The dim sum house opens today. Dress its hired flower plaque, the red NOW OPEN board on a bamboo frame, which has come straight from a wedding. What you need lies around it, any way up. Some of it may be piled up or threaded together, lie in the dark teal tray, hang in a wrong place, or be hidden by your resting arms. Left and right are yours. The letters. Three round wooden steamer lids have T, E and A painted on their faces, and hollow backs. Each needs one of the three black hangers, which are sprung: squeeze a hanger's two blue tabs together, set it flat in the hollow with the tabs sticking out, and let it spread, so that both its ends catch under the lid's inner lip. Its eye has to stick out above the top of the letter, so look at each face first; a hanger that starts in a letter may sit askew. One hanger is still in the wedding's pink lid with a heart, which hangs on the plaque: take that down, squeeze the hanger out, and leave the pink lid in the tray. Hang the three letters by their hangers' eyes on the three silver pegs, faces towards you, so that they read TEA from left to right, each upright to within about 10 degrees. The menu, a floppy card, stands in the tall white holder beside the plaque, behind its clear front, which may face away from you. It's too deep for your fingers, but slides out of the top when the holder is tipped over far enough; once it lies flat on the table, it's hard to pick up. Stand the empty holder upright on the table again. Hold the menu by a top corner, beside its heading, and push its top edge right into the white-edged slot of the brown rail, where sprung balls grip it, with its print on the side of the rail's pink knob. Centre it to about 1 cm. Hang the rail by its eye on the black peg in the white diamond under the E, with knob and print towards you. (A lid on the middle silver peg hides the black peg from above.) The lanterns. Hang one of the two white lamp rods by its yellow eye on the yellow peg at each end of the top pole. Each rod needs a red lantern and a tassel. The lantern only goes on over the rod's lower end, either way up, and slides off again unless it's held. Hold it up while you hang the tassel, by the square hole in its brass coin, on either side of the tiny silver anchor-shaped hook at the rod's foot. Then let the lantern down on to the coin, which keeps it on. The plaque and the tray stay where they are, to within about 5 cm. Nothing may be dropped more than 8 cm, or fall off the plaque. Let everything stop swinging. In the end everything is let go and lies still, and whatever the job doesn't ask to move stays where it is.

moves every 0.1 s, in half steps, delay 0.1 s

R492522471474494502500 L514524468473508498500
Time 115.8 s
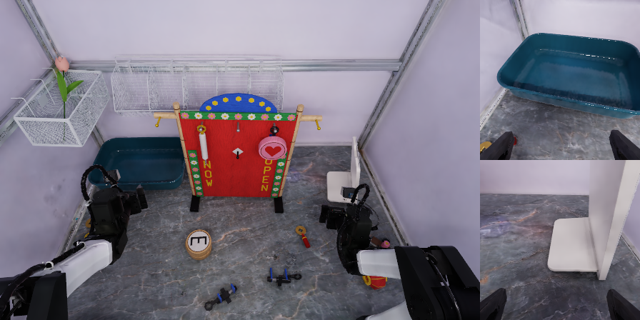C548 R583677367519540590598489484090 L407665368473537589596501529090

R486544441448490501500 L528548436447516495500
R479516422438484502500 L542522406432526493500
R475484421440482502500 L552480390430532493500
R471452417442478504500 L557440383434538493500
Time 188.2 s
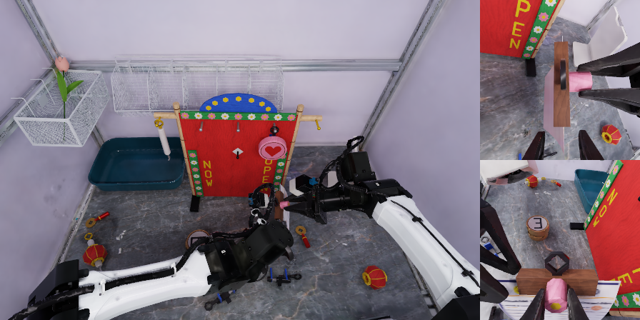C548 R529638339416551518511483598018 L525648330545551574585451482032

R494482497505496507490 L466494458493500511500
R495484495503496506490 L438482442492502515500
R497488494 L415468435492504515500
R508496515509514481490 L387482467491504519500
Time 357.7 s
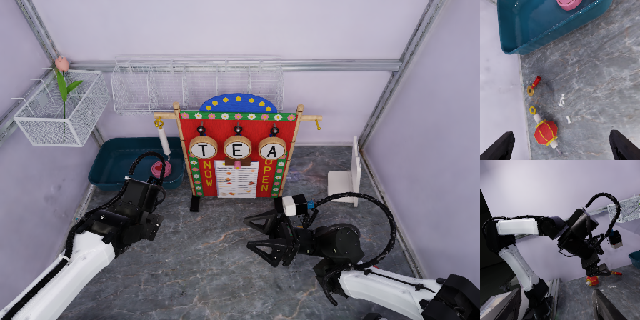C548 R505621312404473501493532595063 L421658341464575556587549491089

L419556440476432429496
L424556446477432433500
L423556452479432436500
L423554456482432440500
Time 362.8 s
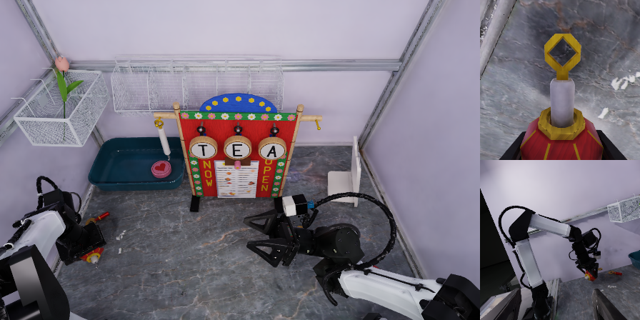C548 R505621312404473502493532595063 L388688326489599511580502560060

L499472504507500505490
L499472504507500505490
L499472504506500503490
L499472504506500503490
L499472504506500503490
L499472504506500503490
L497478504506500503490
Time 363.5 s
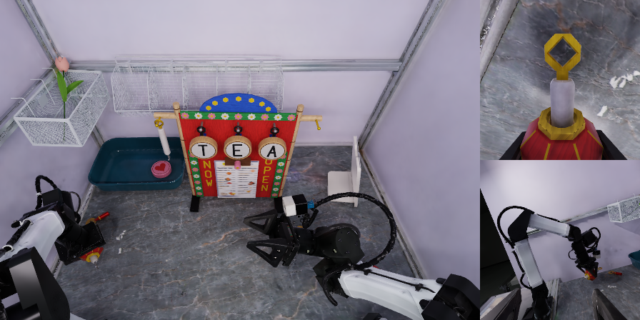C548 R505621312404473502493532595063 L388686326489598513580501560060

L498490502
hold
L502504500
hold
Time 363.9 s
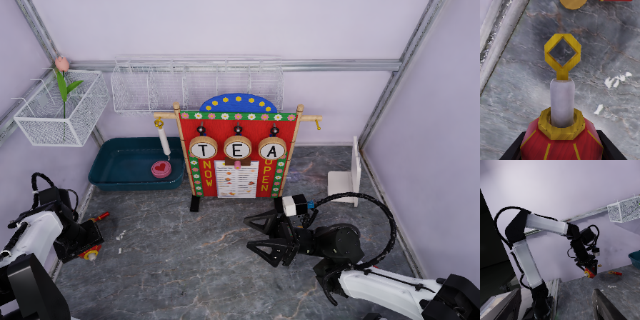C548 R505621312404473502493532595063 L387684327488598515580501560060

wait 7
R497514508481500496500 L527494492501506490490
R496528517462502491500 L554486485501510480490
R497540521440500488495 L586466476506516471490
R496550519423498486495 L609446471511522464490
R498554516413498485494 L623438467513526462490
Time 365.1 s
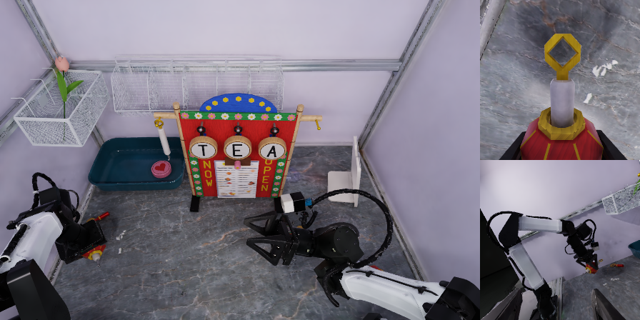C548 R505623314403476506494546589060 L393681326495598518582493558060

R498556516409498486500 L626440465513530462490
R500554516407500486494 L626446465511530460490
R498556514408500488500 L624448465511530460490
R500558512406502489494 L623448467511530460490
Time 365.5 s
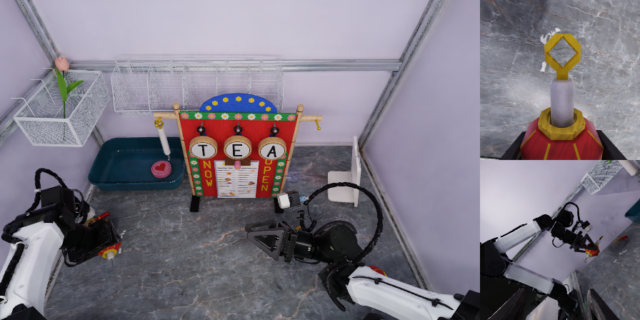C548 R505629318402486516498581559052 L412669323515595527586473544060

R499560508408502490500 L623446471511532460490
R499552504412502492495 L624444475512532458490
R498546502416502493500 L622440477512530458490
R496532499433500497500 L621436482514528456490
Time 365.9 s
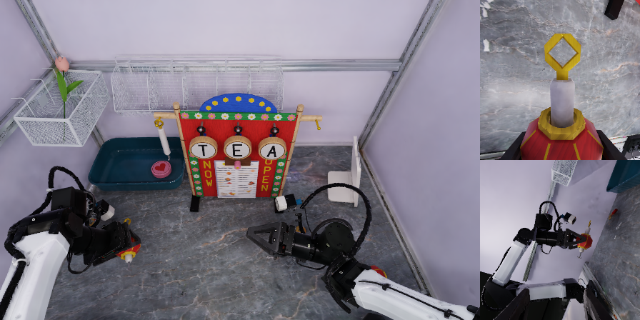C548 R506636321402498522502598521046 L430663319536589529586457527060

R496514497450500501500 L621432486514528456490
R493498495470498504500 L622430490514528456490
R493486493486496504500 L624430491514528454490
R493484493497496504500 L624430493514528454490
